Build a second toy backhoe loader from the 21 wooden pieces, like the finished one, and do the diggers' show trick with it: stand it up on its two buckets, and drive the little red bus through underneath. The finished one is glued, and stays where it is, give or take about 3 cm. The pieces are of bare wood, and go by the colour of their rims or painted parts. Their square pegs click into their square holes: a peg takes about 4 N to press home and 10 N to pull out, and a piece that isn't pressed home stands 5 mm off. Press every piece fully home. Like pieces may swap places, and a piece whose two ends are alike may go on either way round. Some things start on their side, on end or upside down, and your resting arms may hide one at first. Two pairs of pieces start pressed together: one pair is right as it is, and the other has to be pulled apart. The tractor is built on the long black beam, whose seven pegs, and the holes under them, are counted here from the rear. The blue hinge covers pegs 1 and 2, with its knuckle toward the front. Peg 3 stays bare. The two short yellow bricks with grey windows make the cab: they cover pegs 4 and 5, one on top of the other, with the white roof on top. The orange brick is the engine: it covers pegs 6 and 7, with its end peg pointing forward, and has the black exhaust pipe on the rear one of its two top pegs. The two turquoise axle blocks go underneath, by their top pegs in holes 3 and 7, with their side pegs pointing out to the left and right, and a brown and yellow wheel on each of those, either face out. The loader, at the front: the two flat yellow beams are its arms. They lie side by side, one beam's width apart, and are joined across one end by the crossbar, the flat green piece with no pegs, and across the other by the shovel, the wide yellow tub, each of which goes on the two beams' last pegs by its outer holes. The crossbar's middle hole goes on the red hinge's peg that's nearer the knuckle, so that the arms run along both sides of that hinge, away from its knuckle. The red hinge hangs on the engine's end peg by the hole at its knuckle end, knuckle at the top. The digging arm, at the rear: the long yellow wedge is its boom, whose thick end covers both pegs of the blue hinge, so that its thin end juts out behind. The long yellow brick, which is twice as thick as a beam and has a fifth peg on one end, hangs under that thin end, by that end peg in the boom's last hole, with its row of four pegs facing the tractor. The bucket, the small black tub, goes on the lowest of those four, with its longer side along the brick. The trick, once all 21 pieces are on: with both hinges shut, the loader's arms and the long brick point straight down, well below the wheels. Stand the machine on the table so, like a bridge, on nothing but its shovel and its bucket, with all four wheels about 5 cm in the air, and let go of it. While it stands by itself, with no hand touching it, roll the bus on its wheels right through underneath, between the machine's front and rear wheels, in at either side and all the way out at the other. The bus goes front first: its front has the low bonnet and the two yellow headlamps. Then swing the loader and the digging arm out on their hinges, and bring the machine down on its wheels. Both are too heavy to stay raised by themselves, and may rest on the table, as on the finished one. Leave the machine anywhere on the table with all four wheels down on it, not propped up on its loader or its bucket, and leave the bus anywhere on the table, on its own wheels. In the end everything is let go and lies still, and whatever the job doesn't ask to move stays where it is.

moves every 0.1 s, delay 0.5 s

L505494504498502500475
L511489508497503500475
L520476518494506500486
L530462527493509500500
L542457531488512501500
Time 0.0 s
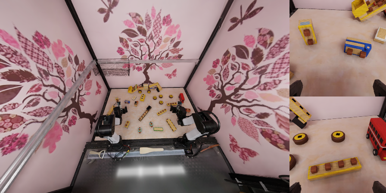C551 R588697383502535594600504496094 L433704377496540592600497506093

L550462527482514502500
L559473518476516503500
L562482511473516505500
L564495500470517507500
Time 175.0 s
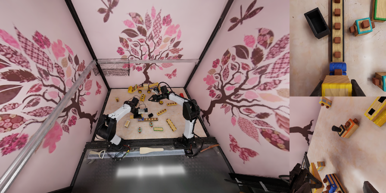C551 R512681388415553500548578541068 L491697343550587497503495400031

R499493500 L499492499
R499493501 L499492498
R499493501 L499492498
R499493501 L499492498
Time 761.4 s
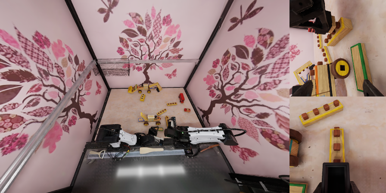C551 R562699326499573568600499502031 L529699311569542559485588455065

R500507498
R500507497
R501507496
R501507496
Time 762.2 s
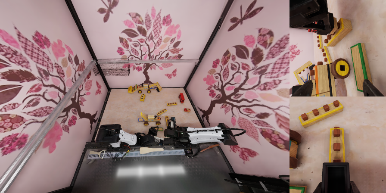C551 R562700327499572570600500502031 L529699311569542559485588455065

R500508495497499500490
R501507495497499500490
R501507495497499500490
R501507495497499500490
R501508495497499500490
R501499498499500500490
R501490501500501501490
R500486501
R498481500
R499484498498500501490
R502489497496499499490
R502494497496499499490
R501496496497499500490
R499499495497499501490
R498500495497499501490
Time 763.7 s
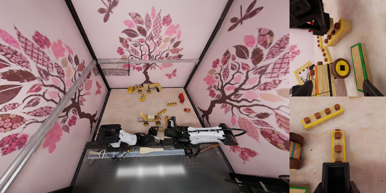C551 R561697327498571570600501502031 L529699311569542559485588455065

R497501496497499502490
R497503496497499502490
R497504496497499502490
R497506496497499502490
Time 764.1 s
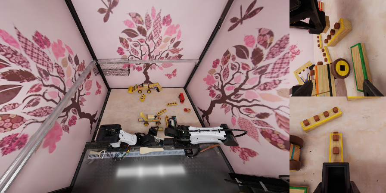C551 R562696328500571570600499501031 L529699311569542559485588455065

R498507496497499501490
R498508496497499501490
R499509495497499500490
R499509495497499500490
R499508495497499500490
R499507496497499501490
R499507496497499501490
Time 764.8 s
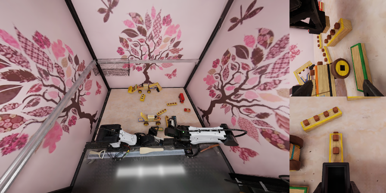C551 R562696328500571570600499501031 L529699311569542559485588455065

R500506496497499501490
R500506495497499501490
R499505495497499501490
R500505495497499501490
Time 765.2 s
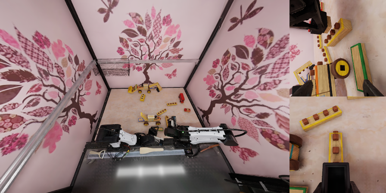C551 R562697328500571570600499501031 L529699311569542559485588455065

R500505496497500501490
R500505496497499501490
R500505496497499501490
R499505495497499501490
R499505495497499500490
R500505495497499500490
R500505496497499500490
R500505496497499501490
R500505496497499501490
R499505495497499501490
R499505495497499501490
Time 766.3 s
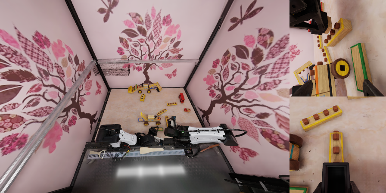C551 R562697328500571570600499501031 L529699311569542559485588455065

R500505495497499500490
R500505496497499500490
R500505496497499500490
R500505496497499500490
R500505495497499501490
R500505495497499501490
R500505496497500501490
R500505496497500501490
R500504496497499500490
R499504496497499500490
R499504496497499501490
R500504496497500501490
R500504496497500501490
R499504496497500501490
R499506495497499501490
R498508495497498501490
R498508495497498501490
R498506495497498501490
R497505495497498501490
R497504495497498501490
R497504495497498501490
R498504495497498501490
R498504495497498501490
